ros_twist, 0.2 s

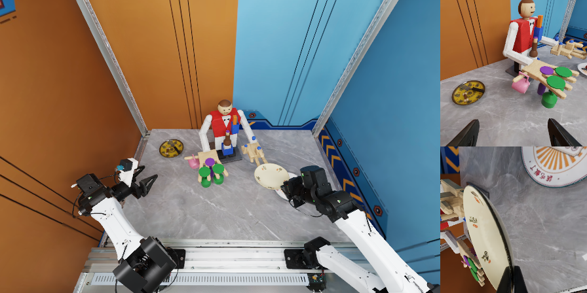R 227 -201 203, 58 31 -75, -69 -31 -66, 4. L 249 339 284, 80 -55 -24, -57 -82 -1, 71. Camera -123 55 885, 64 1 -77, 0 -100 -1

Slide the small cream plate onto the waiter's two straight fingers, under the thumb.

right_twist: {linear: {x: 0.026, y: 0.003, z: 0.000}, angular: {x: 0.00, y: 0.00, z: 0.00}}
right_gripper: {position: 0.000}
left_twist: {linear: {x: 0.000, y: 0.000, z: 0.000}, angular: {x: 0.00, y: 0.00, z: 0.00}}
left_gripper: {position: 0.071}
